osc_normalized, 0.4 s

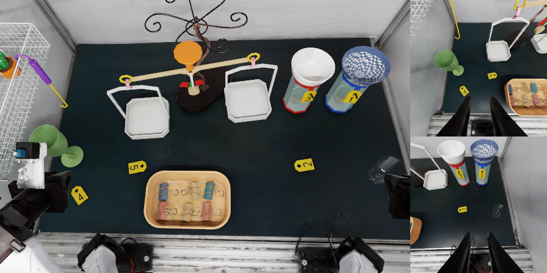R 162 -355 278, 70 -2 -72, -3 -100 0, 26. L 167 366 279, 71 -1 -71, -1 -100 0, 30. Camera 9 0 876, 39 7 -92, 2 -100 -7

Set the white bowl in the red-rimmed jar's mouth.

[-0.002, -0.003, -0.001, -0.007, 0.001, -0.002, 0.41, 0.000, 0.000, 0.000, 0.000, 0.000, 0.000, 0.31]
